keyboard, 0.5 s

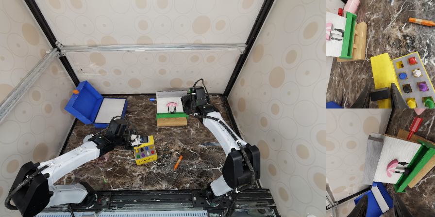R 118 631 572, -26 59 77, 25 81 -54, 38. L -113 732 386, 65 66 38, 3 48 -88, 29. Camera 897, 0 77 64, 100 0 0

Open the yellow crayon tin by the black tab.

R> x1 L> a7 f3 w25 k17 q4 l5 x1
